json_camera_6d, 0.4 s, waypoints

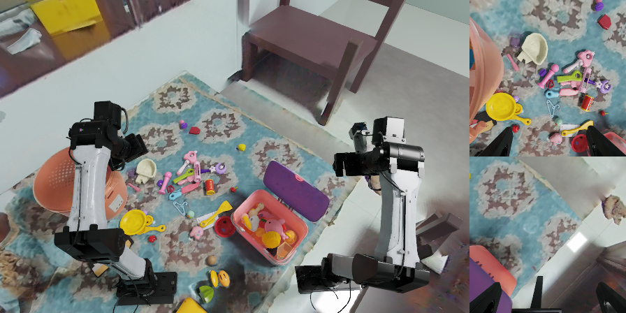R 357 29 774, 0 11 99, 100 -4 0, 95. L -328 0 816, -2 22 98, 87 -49 12, 74. Camera 979, -1 -54 -84
{"right": {"position": [0.357, 0.029, 0.774], "rotation": [-0.038, -0.993, 0.113, 0.999, -0.038, 0.001], "gripper": 0.095}, "left": {"position": [-0.328, 0.000, 0.816], "rotation": [-0.501, -0.846, 0.180, 0.865, -0.487, 0.121], "gripper": 0.074}}

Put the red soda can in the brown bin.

{"right": {"position": [0.357, 0.029, 0.774], "rotation": [-0.038, -0.993, 0.112, 0.999, -0.038, 0.002], "gripper": 0.095}, "left": {"position": [-0.216, 0.022, 0.893], "rotation": [-0.337, -0.847, 0.411, 0.940, -0.324, 0.104], "gripper": 0.065}}
